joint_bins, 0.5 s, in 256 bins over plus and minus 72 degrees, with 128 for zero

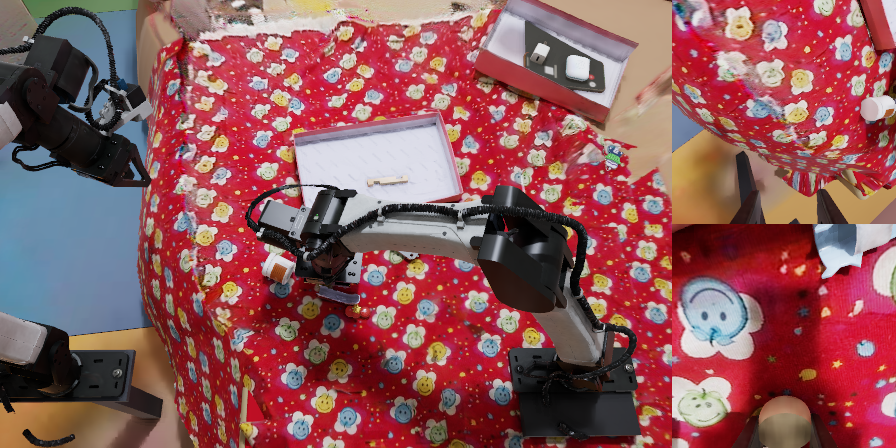R joints 70 126 98 -61 6 77, 164 -17 22, 10 -2 -100, -13 -99 1, 29. L joints -13 87 77 -73 23 11, 266 280 178, 3 -40 -91, -44 -83 35, 34. Camera -152 -13 894, 43 -2 -90, -1 -100 1

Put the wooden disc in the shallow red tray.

114 126 154 104 127 91 68 128 128 128 128 128 128 96
